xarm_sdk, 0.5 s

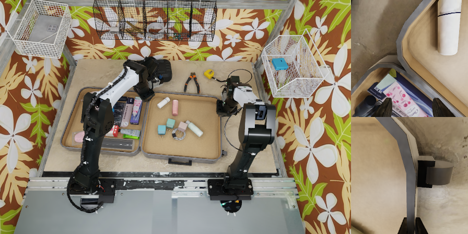R 354 -294 52, 7 15 -99, -8 -98 -15, 9. L 431 94 96, 14 -2 -99, -79 -61 -10, 47. Camera -150 -43 958, 47 -2 -88, 0 -100 2
right.set_servo_cartesian([354.1, -294.4, 52.2, -171.2, -3.2, -5.3])
right.set_gripper_position(85)
left.set_servo_cartesian([430.7, 94.3, 95.6, -174.1, -6.0, -53.0])
left.set_gripper_position(443)

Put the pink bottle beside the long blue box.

right.set_gripper_position(43)
left.set_servo_cartesian([425.1, 17.6, 99.6, -171.3, -18.9, -25.9])
left.set_gripper_position(500)
